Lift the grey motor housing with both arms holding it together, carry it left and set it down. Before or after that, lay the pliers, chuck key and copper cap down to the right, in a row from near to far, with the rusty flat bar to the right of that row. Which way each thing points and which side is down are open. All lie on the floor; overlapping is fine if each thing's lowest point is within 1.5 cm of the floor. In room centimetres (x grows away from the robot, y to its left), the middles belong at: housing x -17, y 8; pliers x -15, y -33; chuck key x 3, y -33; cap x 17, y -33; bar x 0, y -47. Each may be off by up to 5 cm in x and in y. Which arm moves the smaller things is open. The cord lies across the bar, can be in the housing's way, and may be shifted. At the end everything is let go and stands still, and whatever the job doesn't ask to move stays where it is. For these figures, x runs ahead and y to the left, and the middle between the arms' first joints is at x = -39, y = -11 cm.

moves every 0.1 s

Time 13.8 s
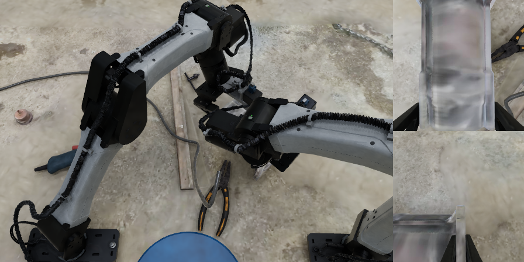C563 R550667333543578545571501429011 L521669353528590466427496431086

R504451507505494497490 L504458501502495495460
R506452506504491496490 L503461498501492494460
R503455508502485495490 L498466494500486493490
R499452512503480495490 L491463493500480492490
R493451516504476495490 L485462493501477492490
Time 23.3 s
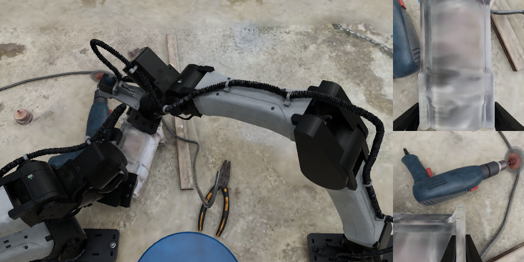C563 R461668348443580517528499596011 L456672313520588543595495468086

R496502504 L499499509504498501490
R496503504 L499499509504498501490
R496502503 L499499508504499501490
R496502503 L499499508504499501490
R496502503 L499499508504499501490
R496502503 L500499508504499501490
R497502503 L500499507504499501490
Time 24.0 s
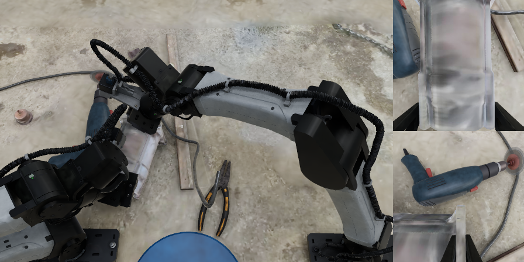C563 R461668348443580517528499596011 L456672314519588543595495468086

R497502502 L500499507504499501490
R497502502 L499498507504499501490
R497502502 L500498506503499500490
R497502501 L500497506503499500490
R497502501 L500497506503500500490
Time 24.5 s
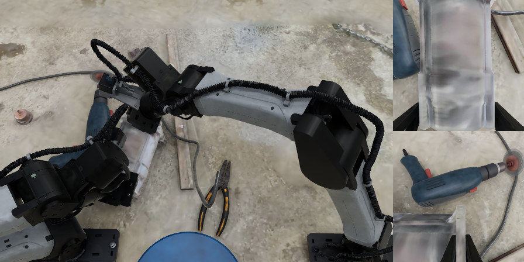C563 R460668349442579518527498596011 L456672314518588544595496469086

R498502501 L500497505
R498502500 L500497504
R499502500 L501496504
R499502500 L501496504
R499502499 L501496503
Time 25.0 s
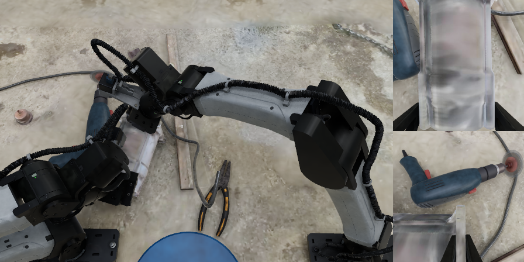C563 R460668349442579518527498596011 L456673314518588544595497469086

R499501499 L501496503
L501496503
L501496503
R499501499 L501496502
R500501498 L502496502
R500501498 L502496502
R500501498 L501497502
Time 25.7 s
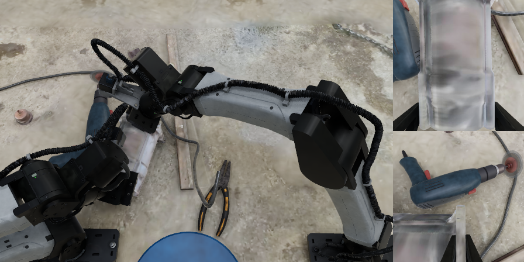C563 R460668349441579519527498596011 L456673315517588544595497469086

R500501498499499500540 L502496502502500499514
R500501498499499500540 L502497502501500500509
R500500498499499500535 L502497502501499499508
R500500494499499499509 L501503492495500499500
R500500493500499498505 L499508486492501499500
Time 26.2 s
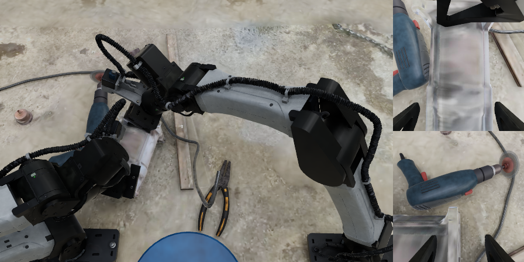C563 R460669352440578518528500596057 L456669319517583553596500470093

R500500492 L499510485491501500500
R500500493 L499509486491501500500
R500500493 L499509487492501500500
R500491493 L500493489494501499500
R501482494 L500477493496501499500
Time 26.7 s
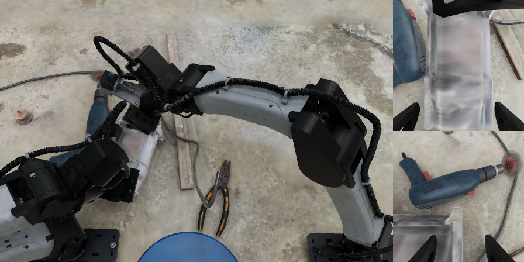C563 R460669350440578517528500596057 L456671316517586548595498470093

R501469498 L499460497499498500500
R502457504501502501500 L496454499501495501500
R500450511502508502500 L482473505502491504500
R500449513501514502500 L467491513503487506500
R504459518501519501500 L455507520504484508500
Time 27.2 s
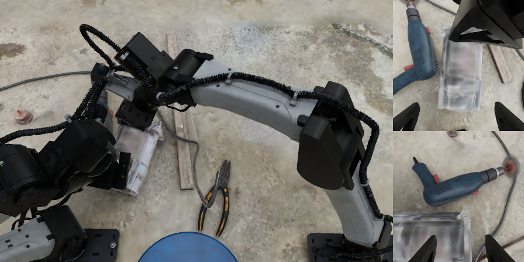C563 R459660347444581515528502596057 L455655318518584551597494476093

R508472523500522499500 L455510523506487507500
R513485529499524498500 L460514523506492506500
R514491534499525498500 L467514526506495505500
R516493538500526499500 L471512529507498504500
R516492541501526500500 L474511532508499503500
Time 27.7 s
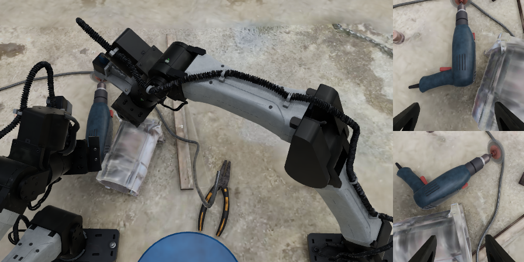C563 R461659349453586520548505587057 L435658325499582557600500502093

R519493544502526501500 L473510533509500502500
R522494547502526501500 L473508535510500502500
R524496547502525501500 L473509536509500502500
R522495543503525501500 L472510537509499503500
R521495539503524501500 L470509538510498503500
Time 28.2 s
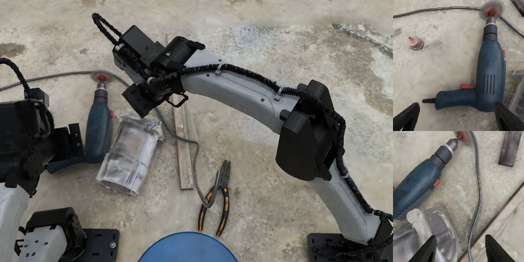C563 R468666358465590526569506572057 L421662334490579561599501515093

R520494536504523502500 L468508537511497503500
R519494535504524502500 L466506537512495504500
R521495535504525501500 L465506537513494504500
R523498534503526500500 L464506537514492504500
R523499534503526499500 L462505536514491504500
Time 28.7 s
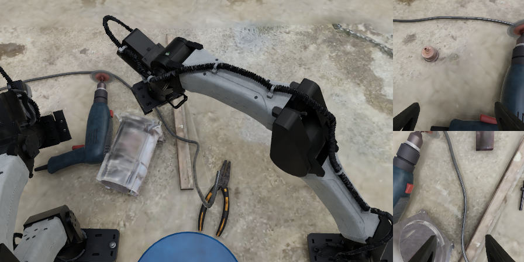C563 R475673364477593529585505553057 L407669346480575563596501528093

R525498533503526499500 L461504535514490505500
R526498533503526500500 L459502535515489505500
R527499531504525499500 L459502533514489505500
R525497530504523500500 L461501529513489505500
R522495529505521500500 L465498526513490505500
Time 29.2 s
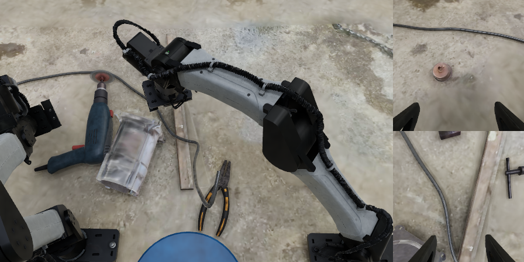C563 R481679367487595529594502533057 L396675355473571565592499539093

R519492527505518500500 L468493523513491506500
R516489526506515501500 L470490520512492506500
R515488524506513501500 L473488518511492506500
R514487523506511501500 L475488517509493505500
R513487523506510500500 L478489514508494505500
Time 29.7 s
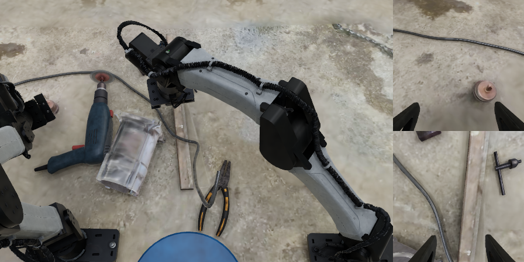C563 R484682369492595529598502521057 L390676360468566568589498545093

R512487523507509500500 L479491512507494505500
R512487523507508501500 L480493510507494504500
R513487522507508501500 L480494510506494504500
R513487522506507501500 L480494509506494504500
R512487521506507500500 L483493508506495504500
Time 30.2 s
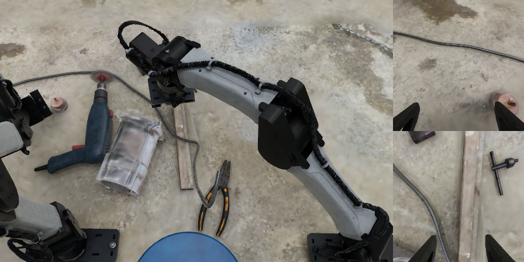C563 R484683370494595529599501517057 L386677363465564568588497548093

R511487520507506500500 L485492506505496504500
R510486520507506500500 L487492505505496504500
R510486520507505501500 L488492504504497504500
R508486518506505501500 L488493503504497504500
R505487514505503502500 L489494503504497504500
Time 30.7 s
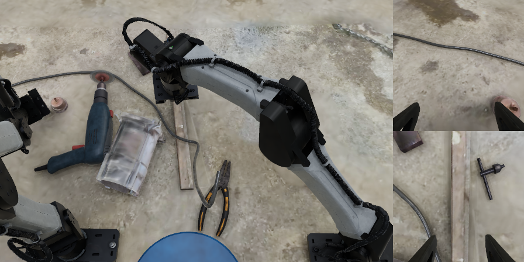C563 R488682374497595532599499513057 L384676363463563569587497550093

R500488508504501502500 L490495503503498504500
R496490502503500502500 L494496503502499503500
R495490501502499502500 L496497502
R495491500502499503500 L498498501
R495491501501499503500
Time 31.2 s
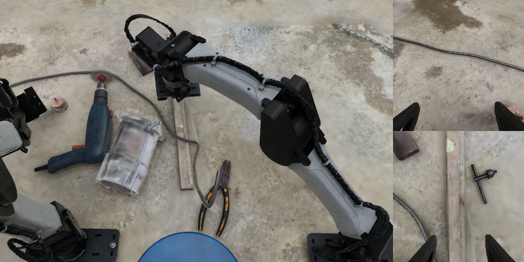C563 R489682375498594534599498511057 L382675364460560570586498551093

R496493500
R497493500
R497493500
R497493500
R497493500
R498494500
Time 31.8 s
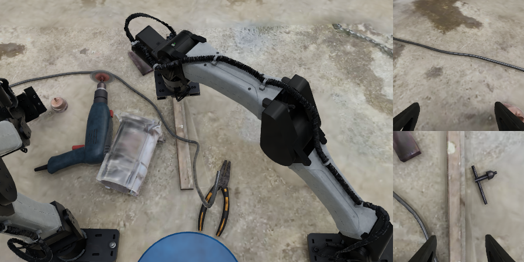C563 R489681375497594534599499511057 L382674364460559570586498551093

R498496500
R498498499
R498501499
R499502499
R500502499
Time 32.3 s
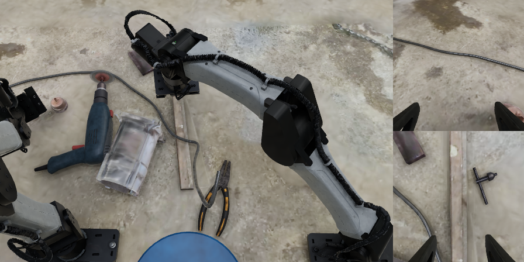C563 R488679375495594535599501511057 L382674364460559570586498551093

R500502499
R500502499
R501502500
R501502500
R501502500
R500502499
R500507500 L508500503500504499493
R500511500 L515500506501509500493
R500517501 L526499511502517500495
R501522500 L535498515503523500500
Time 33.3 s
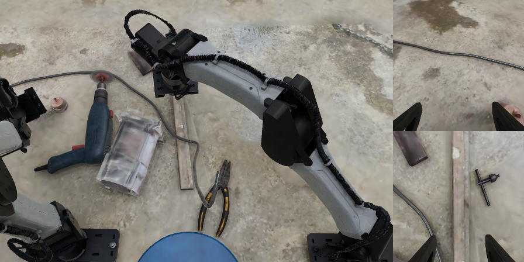C563 R487680376494593535599502512057 L384675365464560572589499546087

R502526499 L543497518504528500500
R502526499 L548496520504531500500
R502524499 L549497519505532501500
R502523499 L547498518505532501500
R502522498 L540506515505526500500
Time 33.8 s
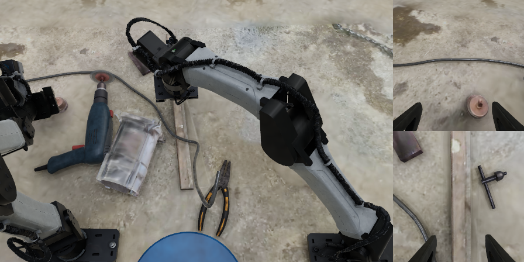C563 R487685376494593535599502512057 L396674371488558581599498516086

R502521498 L533514512504521500500
R503522497 L524521508504514500500
R504523497498500497500 L518523504504510500500
R504521497498500497500 L514519500504507500500
R504522497498500497500 L513514500504506500500
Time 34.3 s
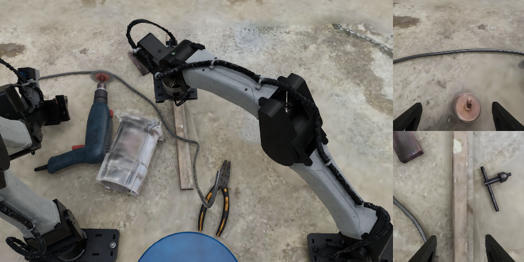C563 R486686377493593536599503512057 L401684373497558581600498506086

R505525497498500497500 L511509501505505500500
R506525496498500496500 L511507501505505500500
R506525496498500496500 L512508499503505499500
R505522497498500497500 L512507498503504499500
R506523497498500496500 L511508498503504499500
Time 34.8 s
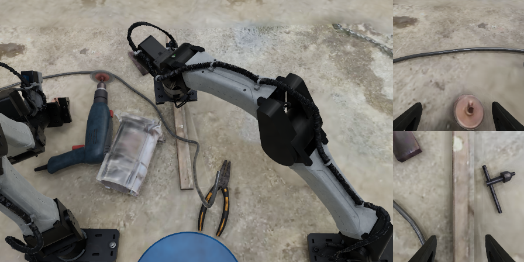C563 R486688377493593536599503512057 L400687375497556583600499505086

R506524496498500496500 L512510497502504499500
R506524496498500496500 L512511496502504499500
R507525496497501496500 L512509496502504499500
R507523496497501496500 L512506496502504499500
R507522496498500496500 L511502497502504499500
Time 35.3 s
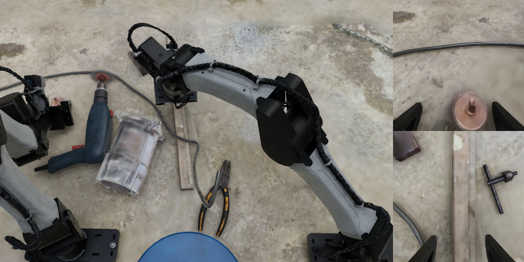C563 R486689377493593537599503512057 L401690374497556583600499505086

R506522496498500496500 L512500497502504499500
R507522496497500496500 L512501496501504498500
R506517497498500496500 L512502496501504498500
R504515498498500497500 L512503496500504498500
R504514497498500497500 L511502496500504498500
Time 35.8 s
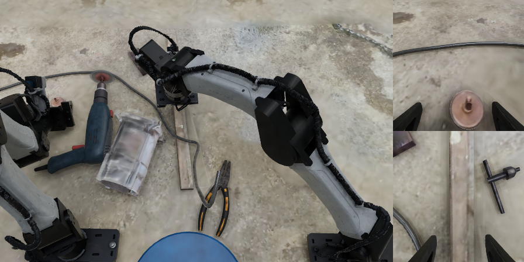C563 R487691376494593536599502512057 L402690374498555583600498503086

R504513498499500497500 L508501498500503499500
R503511498 L505500499
R502507499 L502499501
R501502501
R500499502
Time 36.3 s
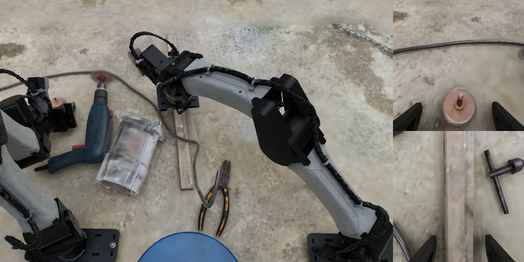C563 R488695376496594534599500512057 L403691374501555583600497501086

R500498501
R500498501
R500498501
hold
hold
hold
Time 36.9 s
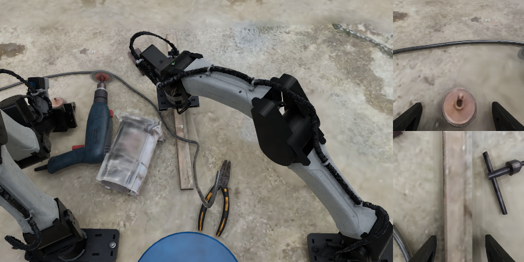C563 R488695376496594535599500512057 L404691374501555583600497501086

R499499500500500501460 L499499500500500500460
R499499500500500501460 L499499500500500500460
R499499500500500501462 L499499500500500500460
R501499500500500500470 L499499500500500500460
R501499500500501500470 L499499500500499500460
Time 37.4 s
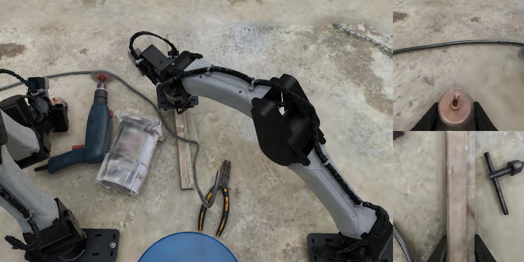C563 R488695376496594535599500512031 L404691374501555583600498501043

R501499500500500500470 L499499500500499500460
L499499500500499500460
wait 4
R499485502502500502490 L500486500
R496472504503500504490 L500473500
R494455506506500506490 L511457504501502500490
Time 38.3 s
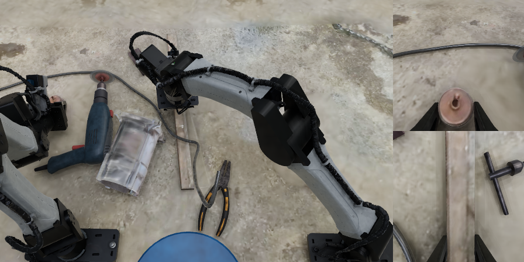C563 R488695376496594535599500512031 L404686373501555584600498500043

R492439509508500508490 L522449507501504500490
R492428510511500509490 L534449510500506499490
R493428511511501509490 L524470505497503498490
R493429510511501509490 L510491500495500497490
R493420513515501509490 L513489501494500497490
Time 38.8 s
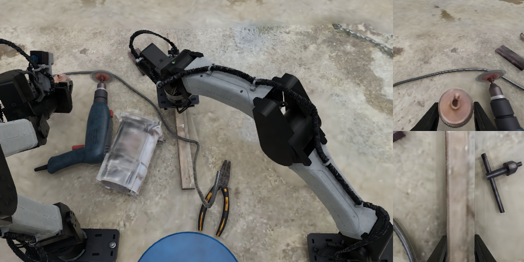C563 R488693376496594535599500512031 L414670376508552585600499492043

R492422513514501509490 L510490501495500498490
R492425513514501509490 L506484505
R491430511512500510490 L499488504
R494429516513500510490 L506484505501499499490
R493429515512500510490 L506483506
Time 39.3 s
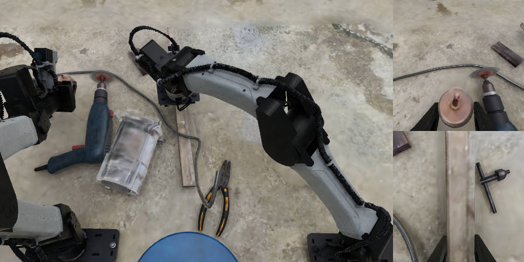C563 R489690377496593538599499512031 L418668376510556583599497490043

R493430515512500510490 L504481507
R495426519513501510490 L508473509503500500490
R495427519513501510490 L506479508
R495427518513501510490 L505481507
R494427518513501511490 L499487505
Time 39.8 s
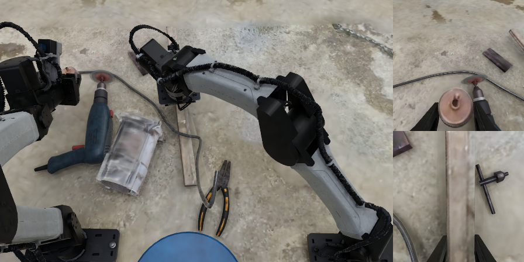C563 R489690377497592538599498513031 L422663377512554583599497488043

R494427518513502511490 L497492504
R494427517513502511490 L497491505
R493428517513502511490 L497490505
R493431516512501511490 L498490505
R495437517512501510490 L505485505502501500490
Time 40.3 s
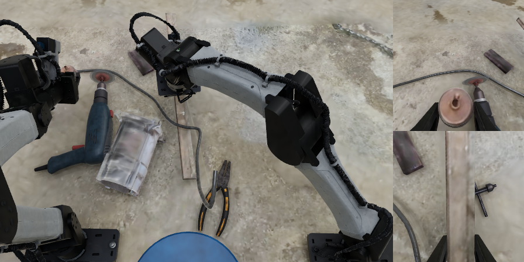C563 R488679381493590544599502512031 L421662378511554583599497489043

R504454523508501507490 L519482507502503500490
R511475529505500504490 L531479509502505500490
R516494532 L536482509501505500490
R520506532 L536493508500504500490
R518511532498498499490 L535501508499503500490
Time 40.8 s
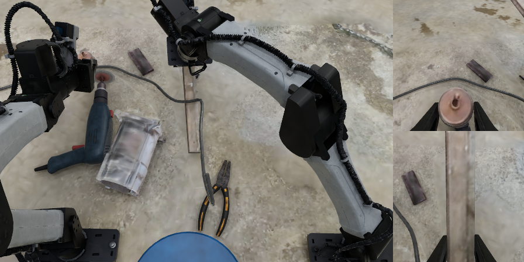C563 R496664394490584553599506509031 L436654381519551584598498480043

R511516530497497499490 L534507508499503500490
R511524525495496499490 L535510512499503500490
R514533518493495497490 L535514515499502500490
R517537512491495497490 L534513516501502500490
R522532506491496498490 L534510517503502499490
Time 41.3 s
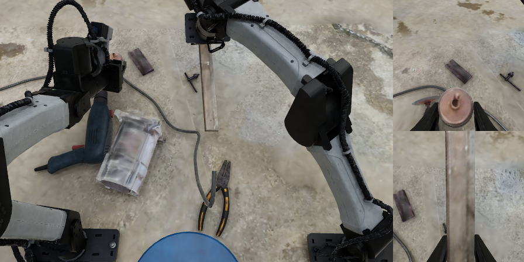C563 R507659404492583555600504508031 L453658383525554580596497472043

R527526500492497499490 L534507519504502499490
R530519494493497499490 L536506520504502499490
R530500494496497502490 L537505520504502499490
R526481500502497506490 L537506519504502499490
R525474502504497508490 L537508518504502499490
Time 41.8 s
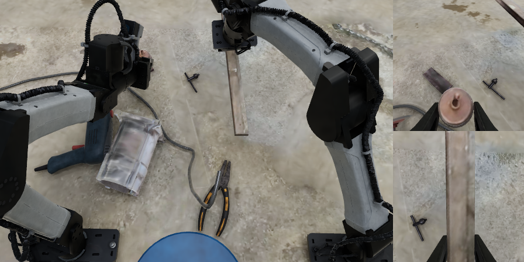C563 R525663401499589546600498506031 L469660388531553579594497465043

R526479502504497507490 L537509518504502499490
R527488501502497506490 L538509517503502500490
R527497500500497504490 L538509517503502500490
R527503497499497504490 L538508518503503499490
R528505496499497504490 L538510517503503499490
